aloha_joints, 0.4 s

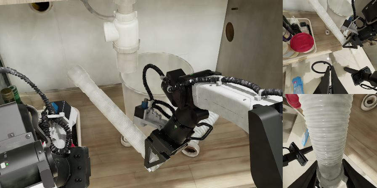R joints 12 96 73 -62 -27 -24, 292 -27 155, -3 47 -88, 60 -70 -39, 55. L joints 16 49 62 -70 31 18, 208 140 287, 59 -37 -72, -28 -93 24, 4. Camera -162 88 772, 74 -13 -65, -17 -98 0
[0.284, 0.857, 1.080, -1.216, 0.546, 0.320, 0.04, 0.214, 1.677, 1.269, -1.080, -0.480, -0.420, 0.59]

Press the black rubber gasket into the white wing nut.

[0.041, 0.641, 0.892, -0.865, 0.453, 0.072, 0.00, 0.291, 1.652, 1.272, -0.995, -0.717, 0.033, 0.15]
